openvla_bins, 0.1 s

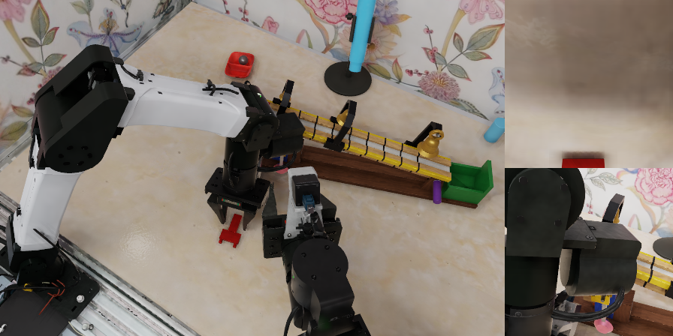R 57 34 603, -10 -75 65, 99 -10 5, 52. L -34 98 768, -10 79 60, 95 26 -17, 42. Camera 714, -1 -55 -83

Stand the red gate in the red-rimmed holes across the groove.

128 128 128 128 128 128 145 128 128 128 128 128 128 114
